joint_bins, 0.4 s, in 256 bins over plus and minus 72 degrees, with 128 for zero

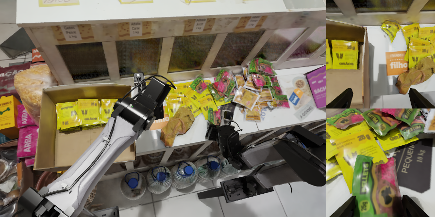R joints 25 90 6 47 33 25, 285 -270 12, 83 -20 -52, -26 -96 -5, 67. L joints -44 92 87 -55 -17 -37, 321 72 211, 54 -10 -83, -7 -99 7, 85. Camera 19 134 815, 42 -19 -89, -21 -97 11

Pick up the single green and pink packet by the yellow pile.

129 126 128 126 130 128 157 128 156 165 107 152 132 246
